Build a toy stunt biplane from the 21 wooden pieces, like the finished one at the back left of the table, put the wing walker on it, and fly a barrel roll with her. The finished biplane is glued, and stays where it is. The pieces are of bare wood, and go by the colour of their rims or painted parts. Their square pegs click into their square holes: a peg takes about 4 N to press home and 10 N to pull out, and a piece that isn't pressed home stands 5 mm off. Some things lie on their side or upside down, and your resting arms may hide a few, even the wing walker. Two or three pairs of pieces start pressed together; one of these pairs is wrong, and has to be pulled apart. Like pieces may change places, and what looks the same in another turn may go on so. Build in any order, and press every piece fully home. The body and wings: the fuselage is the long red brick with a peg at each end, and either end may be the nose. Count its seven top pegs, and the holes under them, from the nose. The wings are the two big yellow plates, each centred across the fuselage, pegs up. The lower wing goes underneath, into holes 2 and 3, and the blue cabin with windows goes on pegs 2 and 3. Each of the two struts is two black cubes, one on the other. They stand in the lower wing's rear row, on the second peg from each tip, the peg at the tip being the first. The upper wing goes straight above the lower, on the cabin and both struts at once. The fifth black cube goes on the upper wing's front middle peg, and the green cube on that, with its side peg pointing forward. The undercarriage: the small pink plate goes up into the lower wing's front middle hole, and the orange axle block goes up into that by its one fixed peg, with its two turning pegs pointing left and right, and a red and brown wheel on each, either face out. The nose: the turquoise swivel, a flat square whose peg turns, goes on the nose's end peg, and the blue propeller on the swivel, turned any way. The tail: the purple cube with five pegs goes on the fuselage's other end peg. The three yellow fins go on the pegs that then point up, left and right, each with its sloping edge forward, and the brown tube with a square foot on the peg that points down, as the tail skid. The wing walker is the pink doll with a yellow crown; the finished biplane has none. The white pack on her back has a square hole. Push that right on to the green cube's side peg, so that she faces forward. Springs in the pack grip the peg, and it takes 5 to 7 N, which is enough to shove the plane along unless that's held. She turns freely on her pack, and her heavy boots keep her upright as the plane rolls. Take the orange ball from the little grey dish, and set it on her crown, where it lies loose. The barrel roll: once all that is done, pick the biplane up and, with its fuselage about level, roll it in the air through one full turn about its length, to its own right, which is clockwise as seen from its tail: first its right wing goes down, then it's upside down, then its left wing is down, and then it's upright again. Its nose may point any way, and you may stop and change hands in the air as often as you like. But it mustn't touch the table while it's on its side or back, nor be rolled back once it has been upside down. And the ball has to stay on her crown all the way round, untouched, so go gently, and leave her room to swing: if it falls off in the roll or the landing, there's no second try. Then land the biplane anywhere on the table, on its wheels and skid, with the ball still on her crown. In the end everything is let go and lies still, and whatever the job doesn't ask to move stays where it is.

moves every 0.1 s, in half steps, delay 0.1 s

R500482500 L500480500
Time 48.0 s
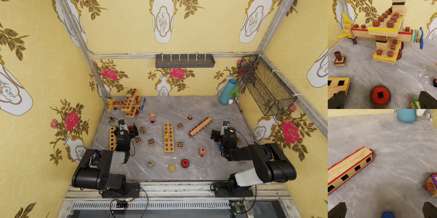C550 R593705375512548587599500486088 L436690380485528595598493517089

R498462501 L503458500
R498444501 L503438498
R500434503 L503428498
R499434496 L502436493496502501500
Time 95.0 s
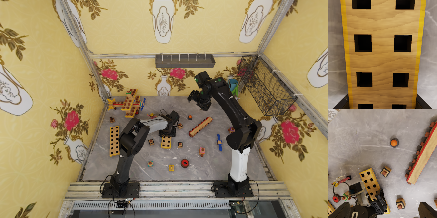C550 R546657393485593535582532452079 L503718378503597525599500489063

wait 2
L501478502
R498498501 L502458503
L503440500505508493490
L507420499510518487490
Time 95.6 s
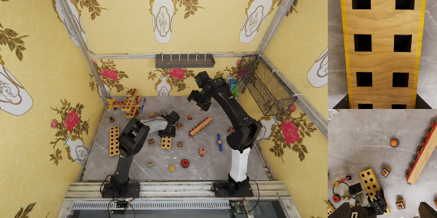C550 R546657393485593535582532452079 L503718377503597525599500489063

L512408499518530481490
L513410497524538479490
L518420496528542478490
L520428497528544478490
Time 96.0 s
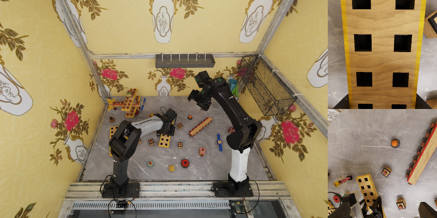C550 R546657393484592535581532452079 L502707375514594530597494476063

R502504499 L523428500533544477490
R502506499 L524424501535544477490
R500506500 L524420501540544476490
R500506500 L526418500543546477490
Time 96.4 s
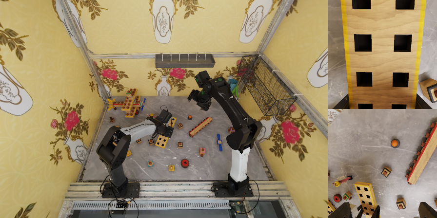C550 R546657393484592535581532452079 L502698371530588537588490454063

R500504500 L524418499547544478490
R500504500 L523418497548544480490
R500504500 L523418497548542480490
R500504500 L522416495551542480490
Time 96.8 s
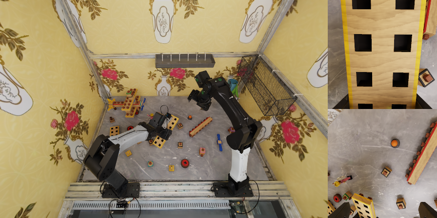C550 R546657393484592535582532452079 L502692368542580544578493438063

R486518486487496510509 L521416494552540482490
R471530470476494521509 L520416490553540483490
R460538455468492530505 L519416488556540484490
R452544446462492535500 L517416486556538484490
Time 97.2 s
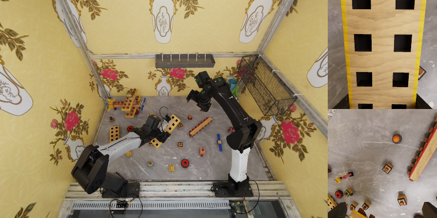C550 R543659390478593529580534451087 L501684364556567550563504423063

R453534443460492539500 L515418483559536484490
R453520443461492541500 L516418482559536484490
R453512443462494543500 L512418480560534486490
R453510440459494542500 L511418479560534486490
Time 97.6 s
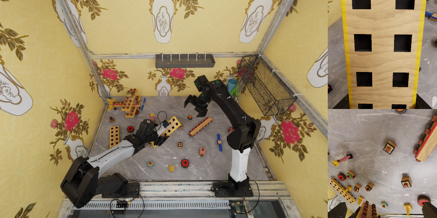C550 R538664384464592513577537448087 L500680359565555553553518417063

R454506439459496542500 L515426490548524487490
R456496441461498544500 L518434501534518488490
R457490442459498545500 L522444508524512489490
R458482444459500545500 L519454508517508489490
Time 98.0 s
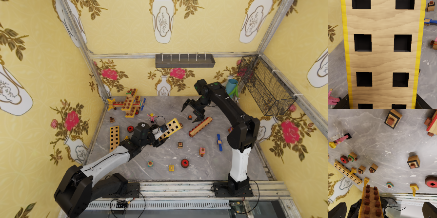C550 R532666377448585496570540441087 L499675356571545554545531416063

R459472445460500547500 L517456509515506490490
R462472446459502545500 L516458508513506490490
R465466449459502545500 L515460509513504490490
R467458452460504547500 L513462507511504491490
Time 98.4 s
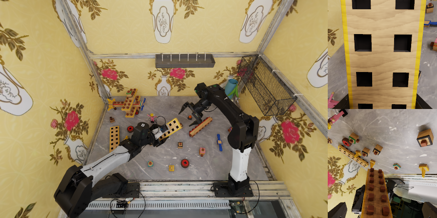C550 R527665370432570481561541432087 L500674357573542554543533416063

R470452455459504548500 L511468507509502493490
R471450457459506548500 L509476505506502495490
R473442460459506548500 L505484503
R476442463460508547500 L504492502
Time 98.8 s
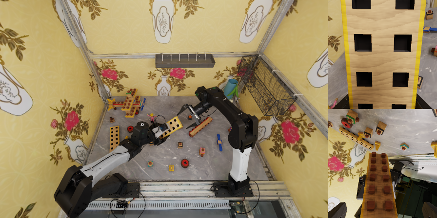C550 R523662366420552471552538423087 L501670358575537555544535417063

R483446472471506538500
R483456478481504528500 L500504500
R482462484491502520500 L500504500
R479470483495502517500 L498504501
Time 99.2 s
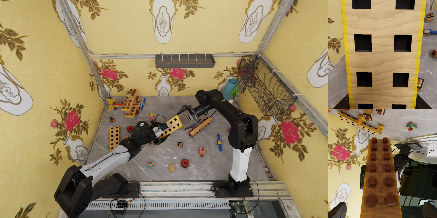C550 R521660364414540468546534418087 L502669358575537555544535417063

R479476483496502514500 L497506500
R477476480497500512500 L497506500
R475476481498500514500 L499506498
R479476483497500512500 L499506498
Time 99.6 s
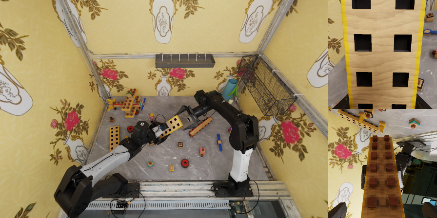C550 R519660363413538469545534417087 L502669358575537555544535417063

R486476486499500511500 L499506498
R491474489499498511500 L499506498
R493476488499498511500 L499506498
R494476487499498511500 L499504498
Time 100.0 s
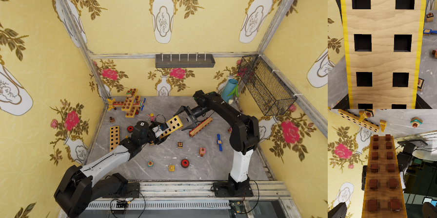C550 R517660363413538469544534417087 L502669358575537555544535417063

R494476487499498511500 L499504498
R496478488499498508500
R497484490499498506500
R498492494
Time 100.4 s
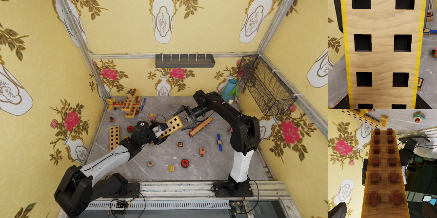C550 R517657361412535469543535417087 L502669358575538555544535417063

hold
hold
hold
hold
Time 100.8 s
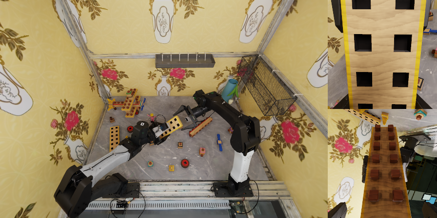C550 R516657361411533468543535417087 L502669358575538555544535417063

R489506493
R480510488
R470514485
R463514491
R472510504504504499500
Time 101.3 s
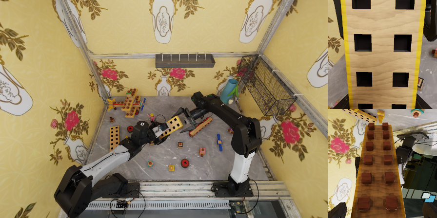C550 R513658357412533466545533417087 L502669358575538555544535417063

R475510510504506499500
R479510512504506499500
R478512507506504498500
R479510509506504498500
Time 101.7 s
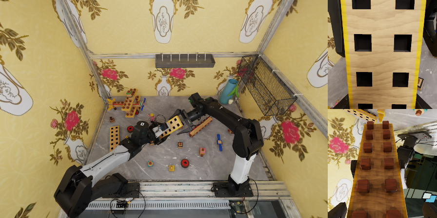C550 R509659356412532466544533417087 L502669358575538555544535417063

R480510510506504498500
R483510511505504496500
R489510511505504496500
R494506515508506497500
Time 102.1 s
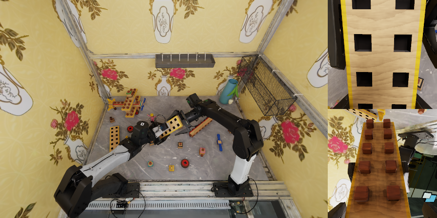C550 R506660355412532466544534417087 L502669358575538555544535417063

R499504518508506497500
R502504519508506497494
R504506518508504497494
R502506516508504497460
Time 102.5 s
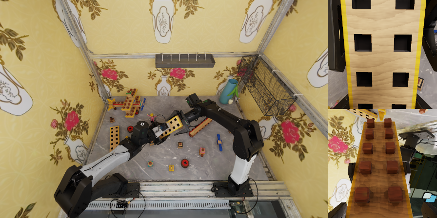C550 R506660355411532466544534417082 L502669358575538555544535417063

R502506516506504495460
R501506514506504495460
R503508513503504495460 L497500505
R503506513503504495460 L497500505
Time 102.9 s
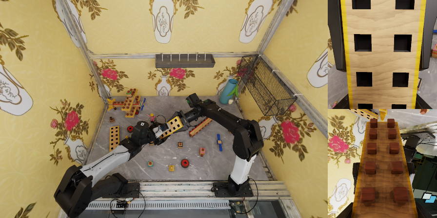C550 R506660355411531466544535417063 L502670357576538553542534416063

R501506512503504495460 L498500504
R500506510503504495490
R500506510505504496490
R499506508
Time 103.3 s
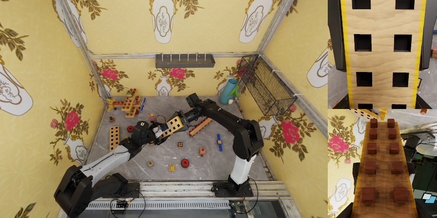C550 R506659355411532467544535417063 L502670357576538553542535416063

R501506507
R501504507
R501504507
R502502506
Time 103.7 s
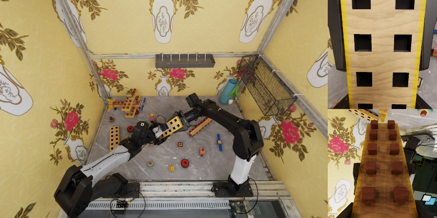C550 R506660356412533467544536417063 L502670357575538554543535416063

R502502506
R502502506
R502502503
R502502503
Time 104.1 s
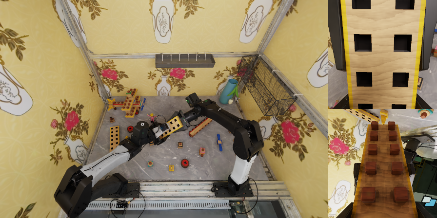C550 R506660356412534468544536418063 L502670357575538554543535417063

R502502503
R502502503
hold
L500496500
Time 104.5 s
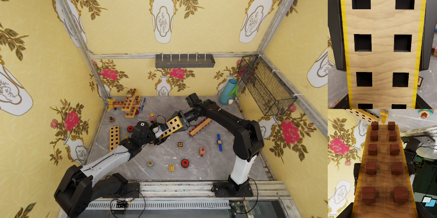C550 R506660356411534468543536418063 L501670357575538554543535417063

L500496500
L500496500
L502496499
R501500502 L502498499499500498517
R500500500 L500500500500500500517
L500500500500500500516
R491490482498492504490 L499506498
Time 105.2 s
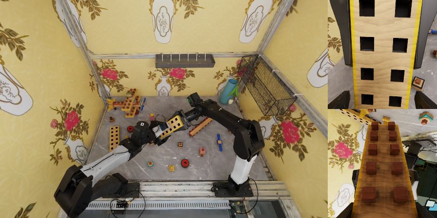C550 R509662360411537474539536415063 L502669358574536556545535418079

R495492474505490503490 L499512496499502506500
R505496478512492499490 L498514494498502507500
R520500487519496495490 L498514494498504507500
R529502492524500491490 L498516494498504507500
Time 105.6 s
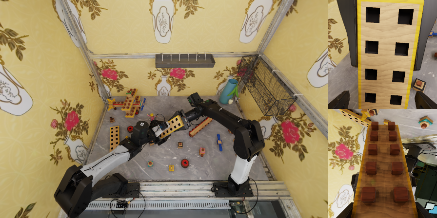C550 R508663359412539474542538418063 L502668359574535557546535418079

R535500493527500489490 L499514493498504507500
R537498499530502489490 L499512493497504505500
R538502500528500488490 L501510494
R540506499528500488490 L502506496
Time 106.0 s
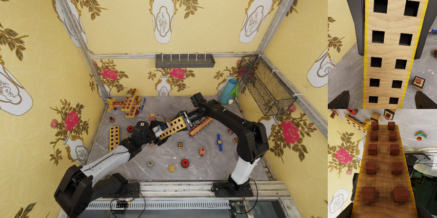C550 R513664360414547481542546422063 L501670358574538556544535417079

R540508499527498486490
R542508498527498486490
R540506496529496485490
R540506496529496485490
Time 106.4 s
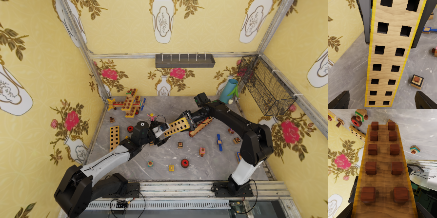C550 R519666361417555488545552428063 L501670358574538555543535417079

R540506496529494485490
R540508496529494485490
R542508495529492485490
R541508493528490483490
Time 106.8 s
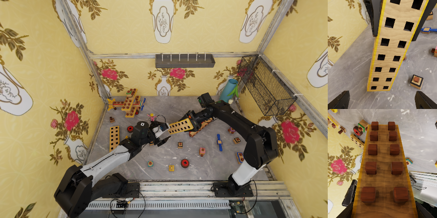C550 R525668362422562495550558435063 L501670358574538555543535417079

R540508496528490483490
R539508495528490483490
R541510493528488483490
R539508492528486483490
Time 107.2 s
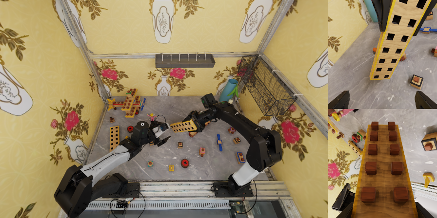C550 R531670363427568501556561444063 L501670358574538555543535417079

R538508493528484483490
R538508493528484483490
R535508493528484483490
R534508491528482483490
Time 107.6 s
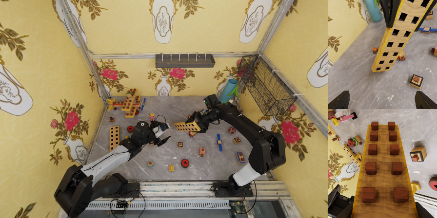C550 R535672363431573505562563453063 L501670358574538555543535417079

R532508492526480485490
R531508494526480485490
R529510495524478486490
R525508493526478487490
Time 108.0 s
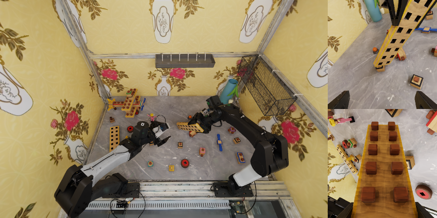C550 R540675363437577509570562466063 L501670358574538555543535417079

R523506494526476487490
R522506493527476489490
R518504496527474489490
R516506498525474490490
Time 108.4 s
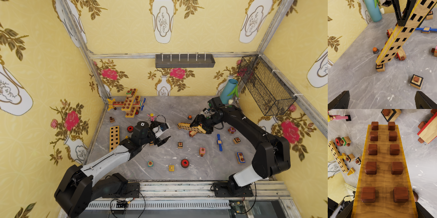C550 R544677362440579511576561478063 L501670358574538555543535417079

R511504501527472492490
R511506501527472492490
R508504501526472495490
R504502502528472496490
